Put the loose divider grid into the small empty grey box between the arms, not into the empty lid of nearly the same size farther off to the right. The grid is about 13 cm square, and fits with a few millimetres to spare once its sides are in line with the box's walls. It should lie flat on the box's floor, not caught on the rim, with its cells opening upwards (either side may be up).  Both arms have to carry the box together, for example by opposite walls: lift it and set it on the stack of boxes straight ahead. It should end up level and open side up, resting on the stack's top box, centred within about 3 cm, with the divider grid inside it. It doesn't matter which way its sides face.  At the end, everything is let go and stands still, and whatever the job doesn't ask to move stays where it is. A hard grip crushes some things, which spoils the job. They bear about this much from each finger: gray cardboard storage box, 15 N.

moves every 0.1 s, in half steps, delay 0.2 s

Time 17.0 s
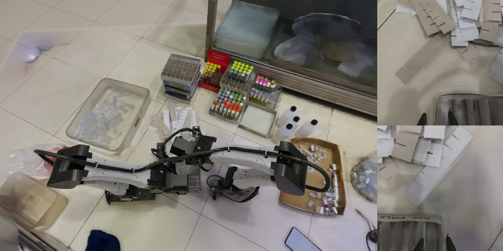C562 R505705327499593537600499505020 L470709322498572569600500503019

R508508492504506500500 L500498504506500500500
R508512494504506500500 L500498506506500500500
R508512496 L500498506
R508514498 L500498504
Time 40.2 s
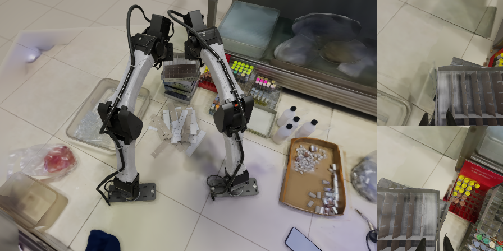C562 R507651421498577564600500503016 L470650420498571570600500503015

hold
hold
hold
hold
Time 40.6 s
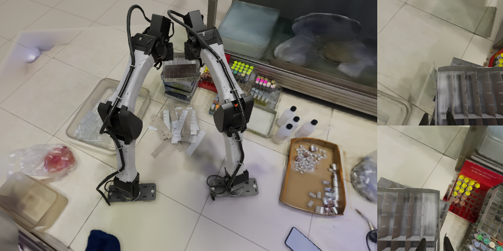C562 R507652421498577564600500503016 L470650420498571570600500503015

done
